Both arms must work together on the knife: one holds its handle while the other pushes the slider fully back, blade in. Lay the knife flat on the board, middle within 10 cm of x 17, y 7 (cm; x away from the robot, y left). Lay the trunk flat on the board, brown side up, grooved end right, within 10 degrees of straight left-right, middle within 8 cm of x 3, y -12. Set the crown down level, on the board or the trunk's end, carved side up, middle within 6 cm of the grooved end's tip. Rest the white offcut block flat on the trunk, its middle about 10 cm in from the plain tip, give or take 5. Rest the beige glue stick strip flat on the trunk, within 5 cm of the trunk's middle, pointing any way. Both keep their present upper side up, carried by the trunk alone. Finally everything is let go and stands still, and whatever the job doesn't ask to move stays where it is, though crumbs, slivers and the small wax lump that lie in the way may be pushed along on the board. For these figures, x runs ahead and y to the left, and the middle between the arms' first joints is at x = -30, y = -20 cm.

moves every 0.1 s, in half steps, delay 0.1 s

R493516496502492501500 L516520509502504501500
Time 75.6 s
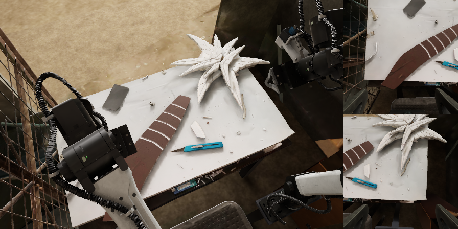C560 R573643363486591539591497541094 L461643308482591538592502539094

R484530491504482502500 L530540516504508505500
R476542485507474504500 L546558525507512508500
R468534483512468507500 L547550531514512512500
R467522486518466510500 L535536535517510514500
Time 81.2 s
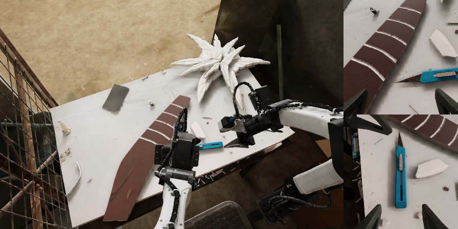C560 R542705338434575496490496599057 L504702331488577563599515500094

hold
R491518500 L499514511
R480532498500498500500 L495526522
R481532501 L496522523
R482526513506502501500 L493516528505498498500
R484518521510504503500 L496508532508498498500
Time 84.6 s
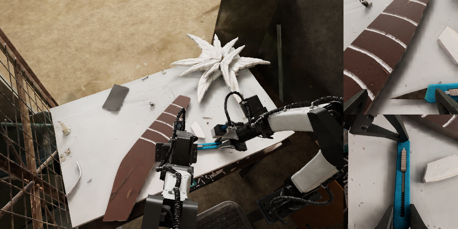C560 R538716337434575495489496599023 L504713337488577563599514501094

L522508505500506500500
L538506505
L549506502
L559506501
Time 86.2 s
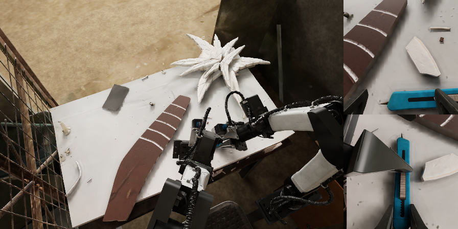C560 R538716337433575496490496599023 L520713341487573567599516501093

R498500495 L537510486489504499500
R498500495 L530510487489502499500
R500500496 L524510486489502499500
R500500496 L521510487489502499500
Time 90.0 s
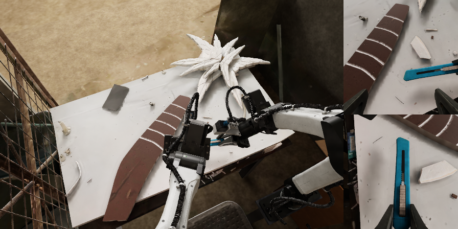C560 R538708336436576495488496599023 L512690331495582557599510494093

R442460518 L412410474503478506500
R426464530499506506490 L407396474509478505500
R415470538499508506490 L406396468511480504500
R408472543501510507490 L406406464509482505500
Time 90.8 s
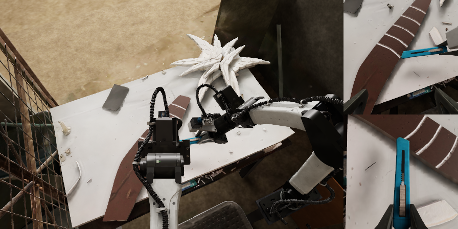C560 R516708339439579491484499599023 L493675318493588546600505505093

R397466550504510514490 L407426449507486508500
R400468548504510514490 L409428450507486508500
R396466548502510513490 L409430445506488510500
R394466547502508513490 L413432443506490510500
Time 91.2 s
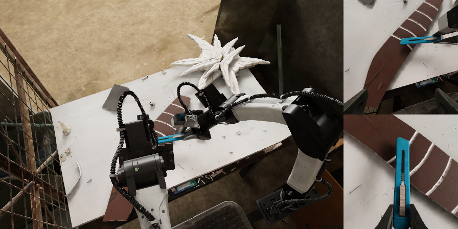C560 R503708343439579492485499599023 L483668311493590542599502510093

R395464545502508513490 L415432444506490510500
R399466542502508513490 L417436443503492511500
R400470541501508510490 L418440441500492512500
R403470540500508509490 L419448439497492510500
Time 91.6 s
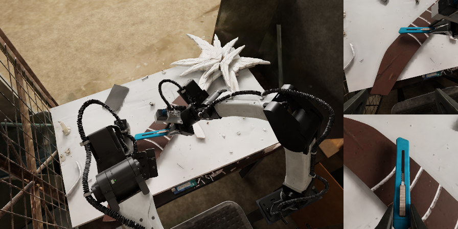C560 R488707347437578493485496599023 L472661303493591541599500515093

R405472536498508508490 L420450438497492510500
R406474533496508507490 L421450436495494509500
R410478530497506505490 L424450435494494511500
R410482530497506505490 L438458443496496511500
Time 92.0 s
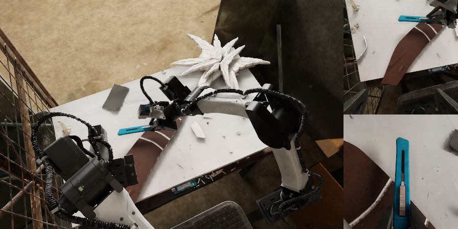C560 R473707352436577494485495599023 L460655296494592538598498520093

R410486530495506504490 L455466450496498511500
R415488531495506504490 L463472455496498511500
R424498526495506504490 L469476465498496512500
R436504522495506504490 L474480472499494513500
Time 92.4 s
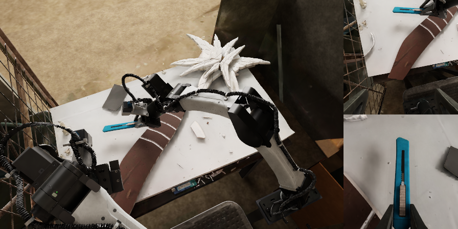C560 R460709356436577495485494599023 L456652292495593537598497519093

R446508518494506503490 L479482477498494515500
R454504518495506504490 L478482478500492516500
R461496517495506504490 L475482479500492516500
R469488515497506505490 L475482479500490516500
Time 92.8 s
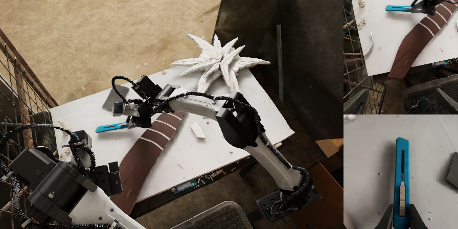C560 R453714357437578494485496599023 L456652291496593537598497518093

R476486514498506508490 L477482483500492516500
R484490512498506508490 L483486486499494513500
R485494510498506508490 L489490487499496511500
R485500510498506508490 L493494492498498508500
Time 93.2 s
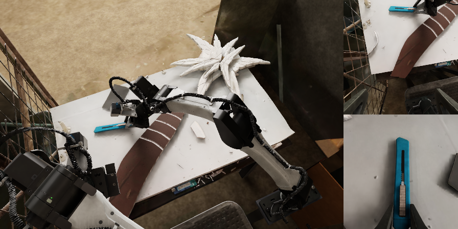C560 R452714357438578494485496599023 L454650290492592537598500521093

R485506510498504508490 L496496495
R485510510498504508490 L496500500
R487508511498504508490 L496500503
R488506509496504507490
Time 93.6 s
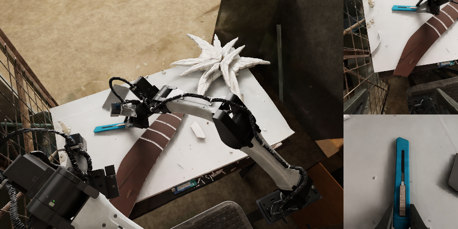C560 R452715358437577495486495599023 L454650289490593536598503521093

R491506509497504505490
R492504507497504505490
R492504507497504505490
R492504507497504505490
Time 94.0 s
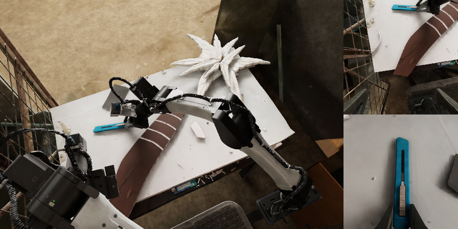C560 R451715358436577495486495599023 L454650289490593536598503521093

R493504508495504504490
R497504505
R498502504
hold
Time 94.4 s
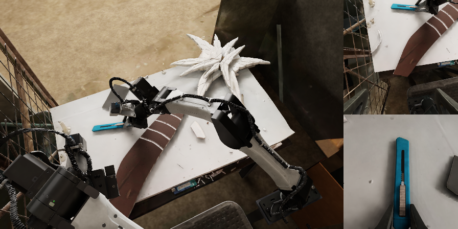C560 R450716358435576495487496599023 L454650289490593536598503521093

hold
hold
hold
R503500499500500500518
R501500498500500500518
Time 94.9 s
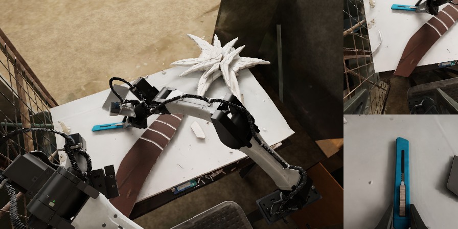C560 R450716358435576495488496599024 L454650289489593536598503521093

R501500498500500500515
hold
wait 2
R502452501503500506500
R500406500507500516500
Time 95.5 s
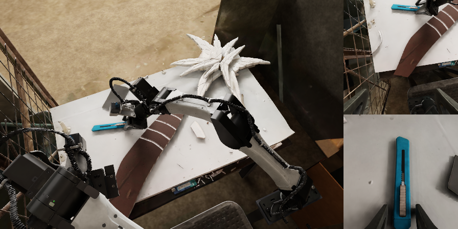C560 R450716358435575495488496599039 L454650289489593536598503521093

R500360500511500522500
R496312500514498528500
R487318507516498529500
R488348505513498526500
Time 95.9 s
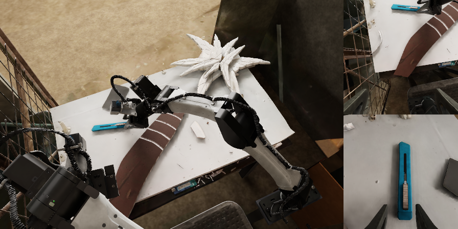C560 R451705358431573497488493599039 L454650289489593536598503521093

R508392502510506515500
R528420499506514506500
R550422500506526501500
R559408510512534502500
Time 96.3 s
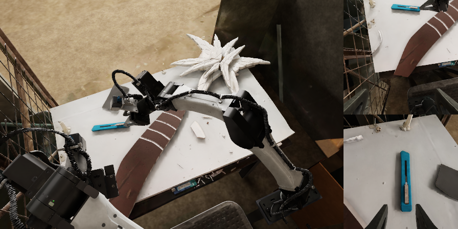C560 R456704355434575497492497600039 L454650289489593536598503521093

R566398516515542502500
R568396522518546501500
R544408524518536505500
R548420524515538502500
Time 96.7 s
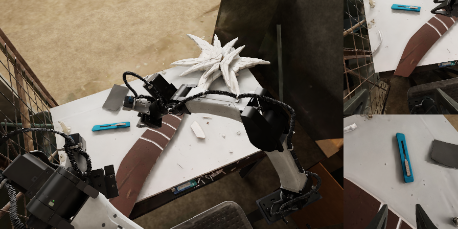C560 R468699355441580509509495599039 L454650289489593536598503521093

R559432521512542500500
R549436515511534501500
R554428514510536499507
R563428514508540498507
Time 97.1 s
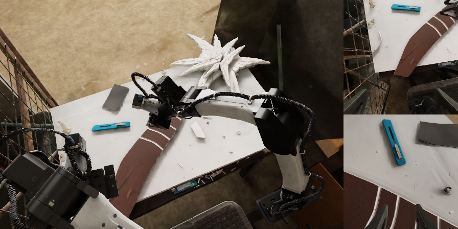C560 R475699356448583518524495597042 L454650289489593536598503521093

R556436510508534498500
R567442507506538494500
R576446508504542493500
R564452504505534496500
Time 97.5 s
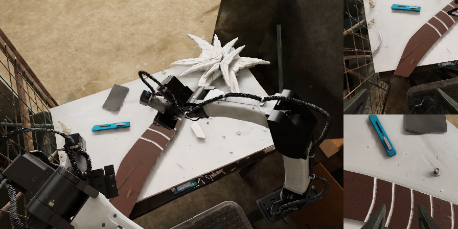C560 R484698356456587524540495592046 L454650289489593536598503521093

R571448503503536495507
R578448507502540492507
R567452507503534495500
R575454505501538494500
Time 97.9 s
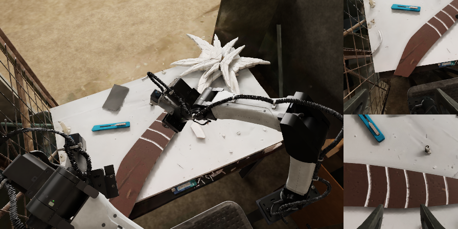C560 R493697355465590527553495585052 L454650289489593536598503521093

R588462505500542491500
R576462508501534494500
R582468509501538494507
R586478509499544493507
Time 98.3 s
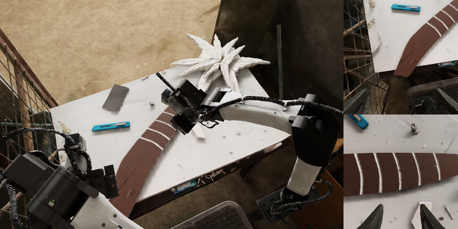C560 R502697355474593527565496576055 L454650289489593536598503521093

R573478508501536494500
R568486510501536494500
R560488511502534496500
R561494509502534496500
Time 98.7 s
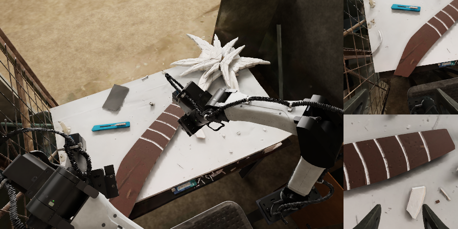C560 R511702354483595525576496565058 L454650289489593536598503521093

R549482511504526497500
R538480514507524499500
R529480514507522499500
R530486512507520499500
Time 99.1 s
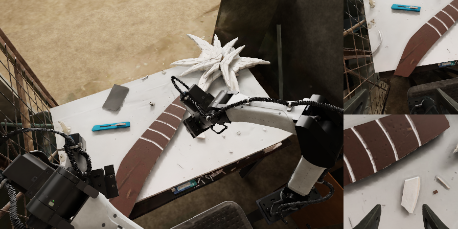C560 R516705354489597523582496557058 L454650289489593536598503521093

R526484514507520499500
R526486514507518499500
R523486517507516499500
R525492516508516498500
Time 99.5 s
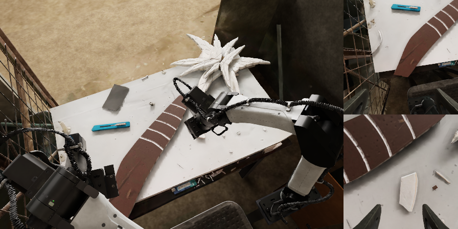C560 R518707354490597522586497552058 L454650289489593536598503521093

R523494517506516497500
R521492516508512498500
R517488519508510498500
R515488518508508498500
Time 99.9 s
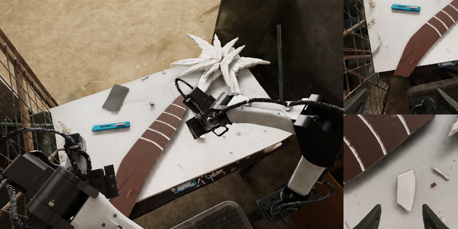C560 R519708354491597521588497548058 L454650289489593536598503521093

R514486517510506499500
R514486517510506499500
R514486517510504499500
R509484516510504499500
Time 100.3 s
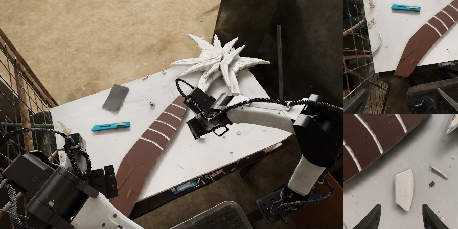C560 R521708355493597522588496547058 L454650289489593536598503521093

R504482514509502500500
R500484509506500501500
R497484505
R496484503
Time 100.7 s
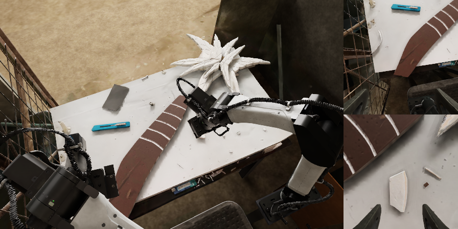C560 R522708356495597524589493546058 L454650289489593536598503521093

R495486502
R496492500
R497498501
hold
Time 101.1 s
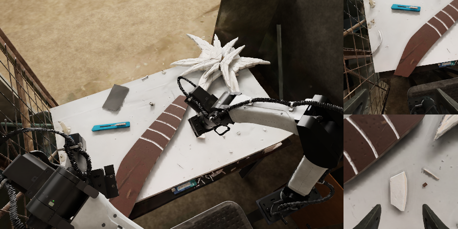C560 R522706356494597525589494546058 L454650289489593536598503521093

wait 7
R491516504499496502500
R486530508
R486534508499494502500
R490548506496494498500
R493556501495496497500
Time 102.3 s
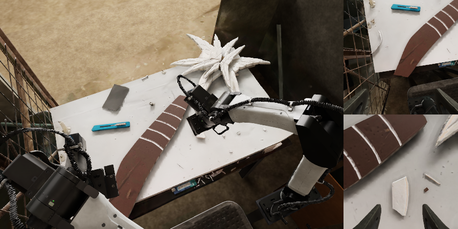C560 R519707359491596528588495547058 L454650289489593536598503521093

R496558498494496494500
R501552494493498496500
R505550491492498493500
R507552488492498493500
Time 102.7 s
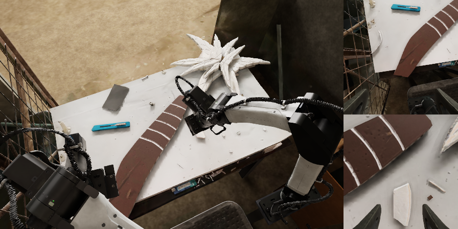C560 R518709360490595529588495547058 L454650289489593536598503521093

R509556487492498493500
R510554485492498493500
R510552485492498493500
R509548487492498493500
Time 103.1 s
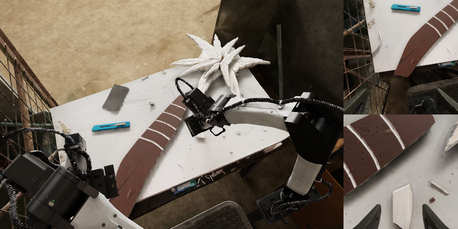C560 R518712360490595529588495547058 L454650289489593536598503521093

R509546487492498493500
R510544485490498492500
R510542485490498492488
R510540485490498492488
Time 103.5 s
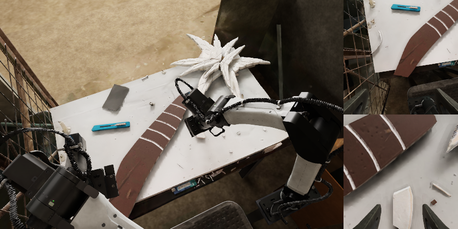C560 R518712360490595529588495547053 L454650289489593536598503521093

R510540485490498492493
R510538485490498492500
R510534485492498493500
R507520488495498497500
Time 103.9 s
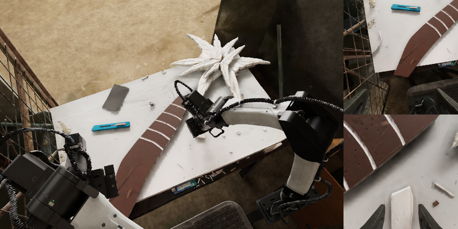C560 R519717359493596526588494547047 L454650289489593536598503521093

R501508494497498501460
R498500499499498502460
R498500499500500500471
R500500500500500500470
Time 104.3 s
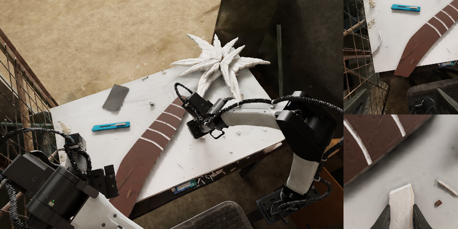C560 R519717358493596525588494548030 L454650289489593536598503521093

R500500500500500500470
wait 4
R500472500 L493494496506490501500
R500446500 L487488495510480503500
R500416500 L479480493515468506500
R496388503 L474474490520458509500
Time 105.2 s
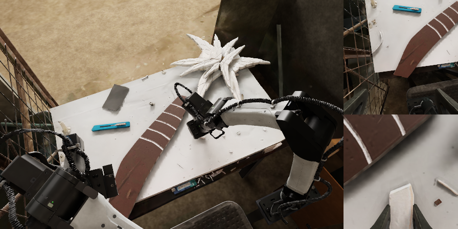C560 R520716358494597524587493548030 L452649289487592538596502527093

R476394482503494504490 L473470487523454513500
R458414461503486504490 L473472487523452513500
R467446457500486500490 L479482493517464507500
R457464442498482499490 L476486494514466508500
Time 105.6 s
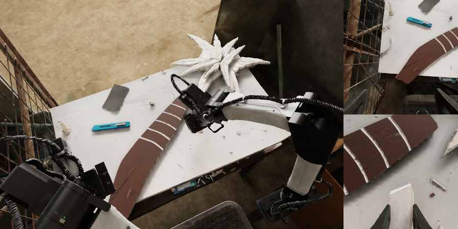C560 R514706356491596525585495552030 L449645288474586543589503546093

R449466444500482500490 L473490492513466509500
R434464438501480503490 L471488486512464511500
R424470435501478503490 L472486485511466513500
R429484434500478500490 L470484484508468514500
